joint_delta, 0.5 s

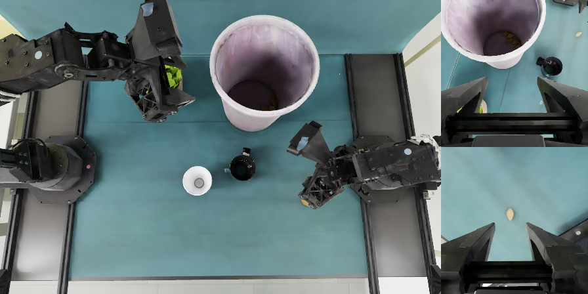R joints 11 -24 39 1 68 53, -49 -228 161, -2 12 -99, 74 -67 -10, 38. L joints 15 -12 -3 0 64 0, 111 64 375, 18 -64 -74, -96 -27 -1, 63. Camera -117 5 848, 22 -1 -98, 0 -100 1

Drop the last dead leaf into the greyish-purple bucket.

R596559577499410587500 L500500500500500500501
